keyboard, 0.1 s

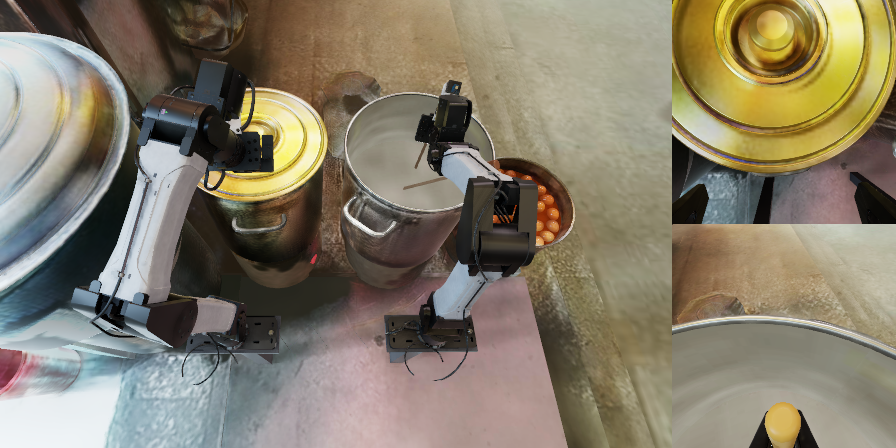R 272 679 652, 14 49 86, 98 7 -20, 14. L -170 544 416, -1 89 46, 100 -1 3, 95. Camera 1050, 2 89 46, 100 -2 0

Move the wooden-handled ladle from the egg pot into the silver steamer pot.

R> d3 f13 k1 j1 x14
